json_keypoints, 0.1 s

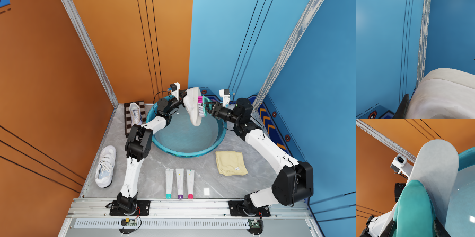R 405 -75 346, 55 83 -8, 43 -37 -82, 45. L 538 -12 333, 43 -81 40, -90 -44 8, 15. Camera -124 57 882, 64 1 -77, 1 -100 0
{"right": {"points": [338.0, -174.9, 355.6, 390.6, -63.6, 372.7, 418.6, -87.4, 319.6]}, "left": {"points": [486.4, 85.0, 285.3, 522.8, -19.7, 334.5, 553.8, -4.5, 331.7]}}

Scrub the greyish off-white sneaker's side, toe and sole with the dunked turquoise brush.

{"right": {"points": [380.5, -178.5, 347.8, 433.9, -68.1, 357.7, 456.1, -88.1, 312.5]}, "left": {"points": [486.5, 85.1, 285.2, 529.4, -16.5, 333.7, 547.3, -7.7, 332.1]}}
